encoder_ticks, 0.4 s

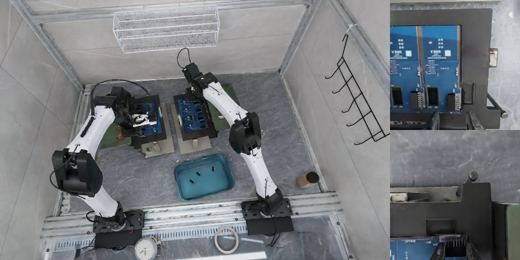R joints 29 140 137 -62 10 17, 518 -59 131, 45 4 -89, 14 -99 2, 19. L joints -10 100 87 -69 14 72, 340 204 155, 8 -26 -96, -99 -14 -5, 27. Camera -112 -12 973, 47 -2 -88, -8 -100 -1
2373,3637,3606,1344,2162,2246,19,1931,3191,3034,1262,2205,2864,27

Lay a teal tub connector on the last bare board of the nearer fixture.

2373,3637,3612,1350,2156,2247,12,1931,3191,3034,1262,2205,2864,27
